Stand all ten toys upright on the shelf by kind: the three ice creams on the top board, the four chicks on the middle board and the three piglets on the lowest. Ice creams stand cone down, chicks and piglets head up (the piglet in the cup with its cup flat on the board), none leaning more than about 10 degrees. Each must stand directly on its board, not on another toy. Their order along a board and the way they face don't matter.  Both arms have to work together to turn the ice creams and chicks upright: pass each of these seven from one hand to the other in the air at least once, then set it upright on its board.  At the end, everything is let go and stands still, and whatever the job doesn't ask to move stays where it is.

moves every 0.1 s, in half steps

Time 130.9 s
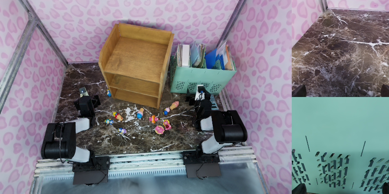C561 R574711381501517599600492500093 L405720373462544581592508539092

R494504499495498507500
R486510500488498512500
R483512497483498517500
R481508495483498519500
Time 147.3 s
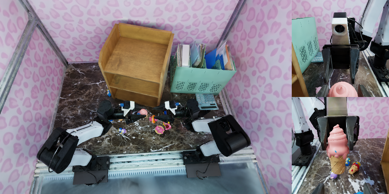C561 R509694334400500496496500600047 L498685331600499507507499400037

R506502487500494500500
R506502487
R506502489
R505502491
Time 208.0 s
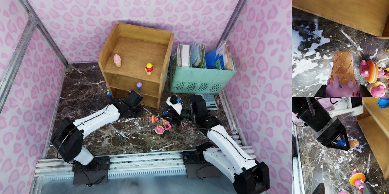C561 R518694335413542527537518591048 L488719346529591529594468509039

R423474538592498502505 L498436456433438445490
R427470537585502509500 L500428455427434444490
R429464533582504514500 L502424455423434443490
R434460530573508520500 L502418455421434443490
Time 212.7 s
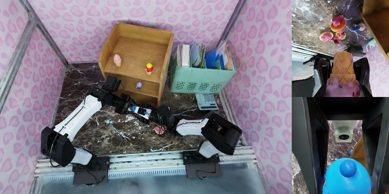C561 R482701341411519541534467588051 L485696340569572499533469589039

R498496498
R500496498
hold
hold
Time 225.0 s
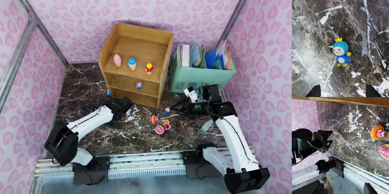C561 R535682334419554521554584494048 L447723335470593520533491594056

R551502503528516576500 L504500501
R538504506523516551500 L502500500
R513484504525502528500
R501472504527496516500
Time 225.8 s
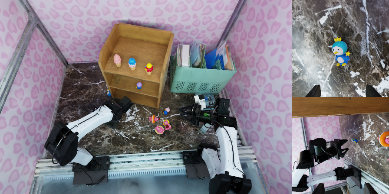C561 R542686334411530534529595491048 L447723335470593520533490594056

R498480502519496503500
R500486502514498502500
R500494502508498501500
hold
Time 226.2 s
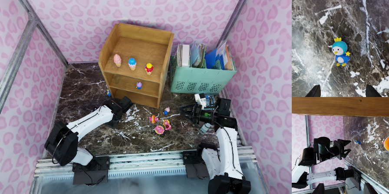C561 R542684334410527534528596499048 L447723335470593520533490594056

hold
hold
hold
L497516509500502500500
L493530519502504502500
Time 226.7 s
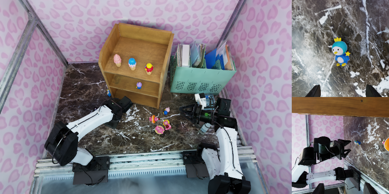C561 R542684334410526534528596500048 L447723336471593521533490594056

L490550524504504501495
L484568523502504502495
L481578518
L481576520
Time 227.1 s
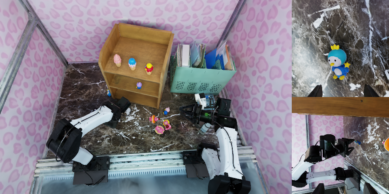C561 R542684334410526534528596500048 L445731338470593520532490594051

L483568517500504502500
L482564515
L489544508500502502500
L494528501
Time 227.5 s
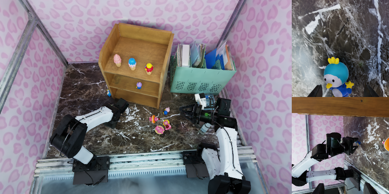C561 R542684334410526534528596499048 L442738339470593520531490594051

L498516498
L497516496
L495516495
L493516495
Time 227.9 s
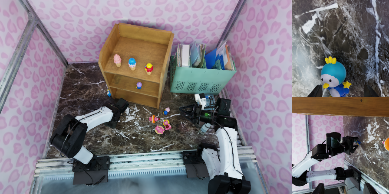C561 R542684334410526534528596499048 L443738340471593521531489594051

L493516493
L495514495
L498510498
L498506500
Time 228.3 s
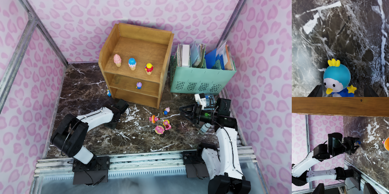C561 R542684334410526534528596499048 L442740339470593520532490594051

hold
hold
hold
hold
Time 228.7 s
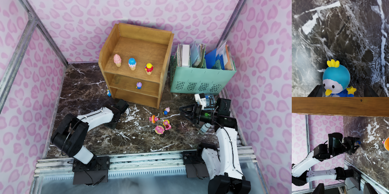C561 R542684334410526534528596499048 L442740339470593520532490594051

L498498500498498500460
L498500498498498500460
L500498500498500500469
L500498498498500500471
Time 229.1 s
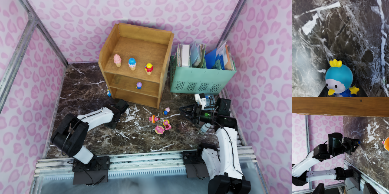C561 R542684334410527534528596499048 L442740339470593520532490594031

L500498500498500500471
L500498498498500500471
R489506508507496495500 L506484489494500499490
R481512518514492489500 L510470478491502497490
R459508521530482487500 L515444479491506494490
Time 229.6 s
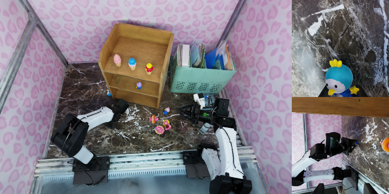C561 R540686335410528532531595502048 L442739338468593517533494594031

R441498523544474484500 L523422482493510485490
R429490521555470488500 L548410496505524460490
R425486521560472494500 L569414502514540441490
R427484521559476500500 L585420499526558428490
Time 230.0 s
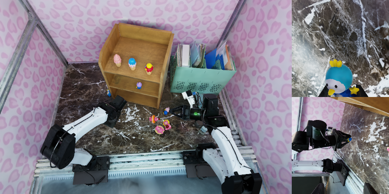C561 R528687334406528521533590528048 L448726338487596524542483589031

R428480519558480504500 L593426500535572421490
R432474518557484510500 L595428499548580425490
R433474514553486513500 L596422505560584428490
R437472511550490518500 L599414507574586436490
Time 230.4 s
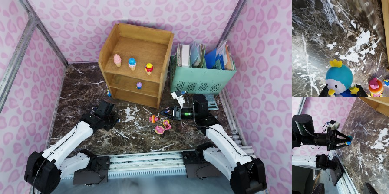C561 R517689334404523514527583549048 L457718335528588539558452566031

R441470510546490518500 L595406508583586441490
R449472509540494519500 L593400508592584447490
R455472510536496520500 L588394505599584452490
R461470507532496519505 L584394502605582459490
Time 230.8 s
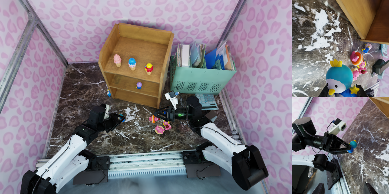C561 R510690334402516511519577561049 L466712333561563548561424523031

R462470505530496519505 L579394500609580462490
R464470504528496519500 L576390495616576467490
R466474502526496520500 L571382488624576468490
R470474501524498518500 L568378480629574469490
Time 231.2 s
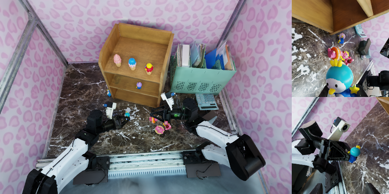C561 R505690334401510508513572568052 L475706332582535544550418472031

R470472501524498518500 L564376470633572470490
R473472499524498518500 L560380469629568473490
R474476501521498517500 L555382468627564474490
R484480501516498511500 L539404477598548479490
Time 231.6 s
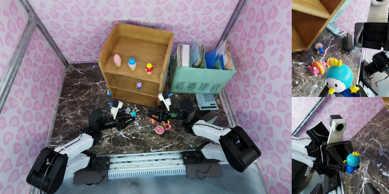C561 R501690334400505507508568573052 L483700331595514529531436430031

R492480499512498508500 L525432483566532484490
R498480500509498506500 L516436485548522485490
R498482498507498507500 L512440488538516487490
R496482499507500507500 L508444486532512488490
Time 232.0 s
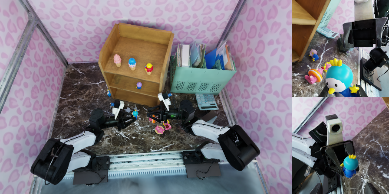C561 R501689334400504506507567574052 L485699331597508524525444421031

R496482499507500505500 L508446486530512489490
R498484500507500505500 L508448486529512489490
R498486498507498505500 L508450486527512489490
R498486498507498505500 L506454489525510490490
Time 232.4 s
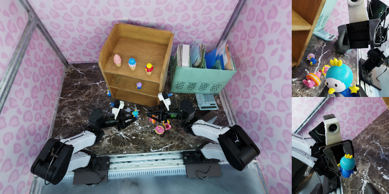C561 R501688334400503506507566575052 L485696330598505521521448417031

R498488500 L505464491519506493490
R498492500 L501476496513502496490
R498496500 L500486498508500497490
L498494502
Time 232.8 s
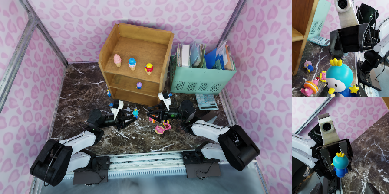C561 R501687334400501507506564576052 L486691328598500519517455413031

hold
L498506502
L498506502
L498506502
L498506502
L500506502
L498506502
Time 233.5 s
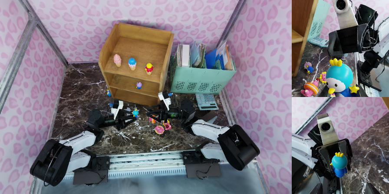C561 R501687334400501507506564577052 L486691328598500519517455412031

L500506502
L500506502
L500506502
R487500504498504498500 L500506500
R475498510496506499500 L500504500
R459490511498508500500
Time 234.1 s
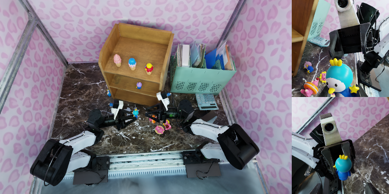C561 R498686333400501505504564577052 L486691329598500519517454413031

R454486516500510502500
R448488515501510504500
R446492516501510504500
R450496515500510502500
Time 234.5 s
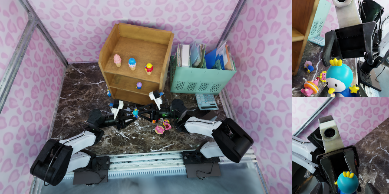C561 R488685333400501504504564577052 L486692329598501520518454413031

R455494512500508502500
R473498511500506500500
R487506508498504498500
R497506509498506498500
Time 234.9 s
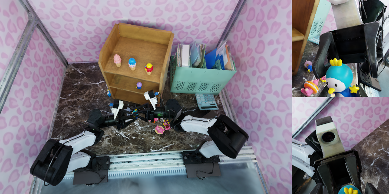C561 R484685333400501504504564577052 L486692329598501520518454413031

R499506506
R499504506
R499504506
R499504508
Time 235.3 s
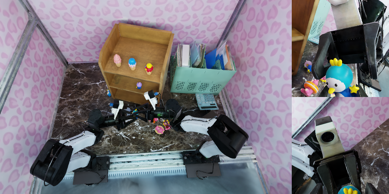C561 R484685333400501504504564577052 L486692329598501520518454413031

R501504508
R501504506
R501504504
hold
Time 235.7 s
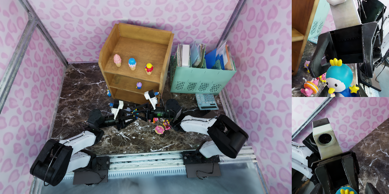C561 R484685334400501506506564577052 L486692329598501520518454413031

hold
hold
hold
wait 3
R500502498500498500460
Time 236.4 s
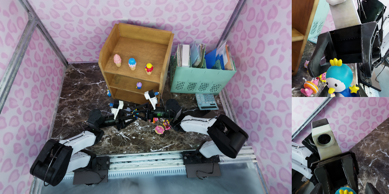C561 R484685334400501507506564576043 L486692329598501519518454413031

R500502498500498500460
R502502498500498500467
R501500496500498500473
R501498496500498500473
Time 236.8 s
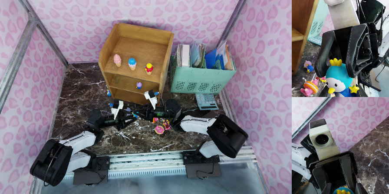C561 R484686335400502507507565576029 L486692328598501519517454413031

R501500496500498500473
R501500496 L500502502500500500518
R501498496 L500502502500500500518
L500502502500500500516
hold
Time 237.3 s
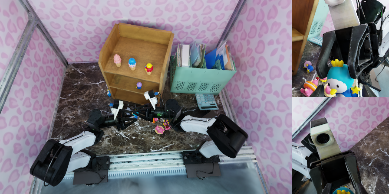C561 R484686334400502506506565576029 L486692328598501519517454413047

hold
hold
L498500498
L495498495500504500500
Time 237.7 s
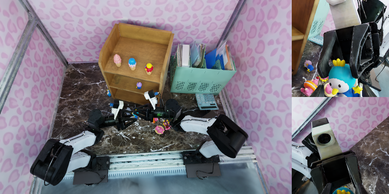C561 R484686334400502506506565576029 L486692329598501519518453413047

L490504490498504502500
L487510484496506503500
L473510476496510503500
L463510472499512504500
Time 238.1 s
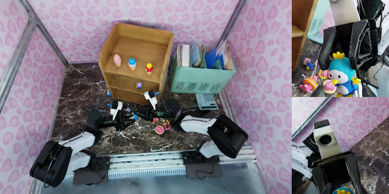C561 R484686334400502506506565576029 L483693327598502518517452414047

L444506469500510502500
L433504465500510502500
L439500478500504500500
L454494492500500500500
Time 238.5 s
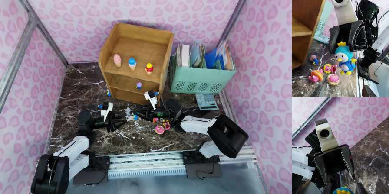C561 R484686334400502506506565576029 L472692327598501521519454413047

L479498494
L492502491496506501500
L498502490498506500500
L499502492
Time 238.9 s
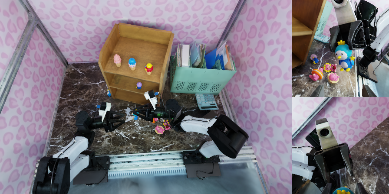C561 R484686334400502506506565576029 L471691326598501520518454413047

L497500494
L497500496
L497500496
hold
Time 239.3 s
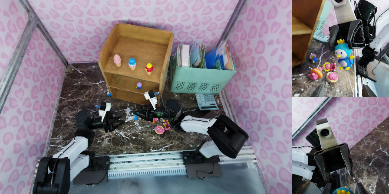C561 R484686334400502506506565576029 L471692326598501520518453413047

hold
hold
hold
hold
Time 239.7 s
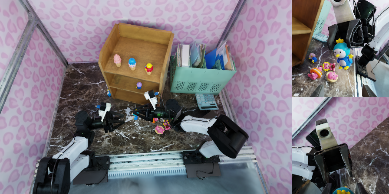C561 R484686334400502506506565576029 L471692325598501519517453413047

R507516515501520492490
R513532530499540482490
R526520546506566475490
R535504563511584470490
